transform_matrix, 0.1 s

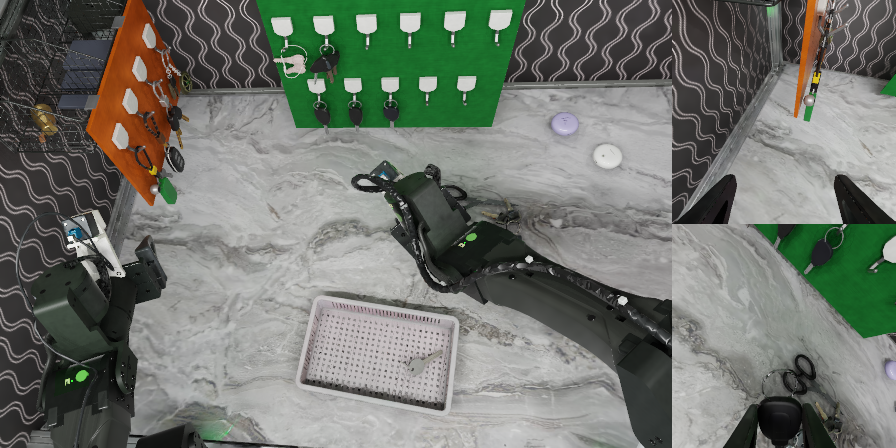R 400 -24 132, 73 14 -67, 52 -75 41, 29. L 279 399 217, 85 28 -44, 31 -95 0, 67. Camera -3 -1 868, 44 13 -89, 7 -99 -11
right matrix: 0.452 0.517 0.727 0.400 0.642 -0.754 0.137 -0.024 0.619 0.405 -0.673 0.132; gripper: 0.029
left matrix: 0.417 0.309 0.855 0.279 0.139 -0.951 0.276 0.399 0.898 0.004 -0.439 0.217; gripper: 0.067

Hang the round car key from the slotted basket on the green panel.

right matrix: 0.446 0.201 0.872 0.469 0.363 -0.931 0.029 -0.037 0.818 0.304 -0.489 0.189; gripper: 0.026
left matrix: 0.418 0.309 0.854 0.279 0.139 -0.951 0.276 0.399 0.898 0.004 -0.440 0.217
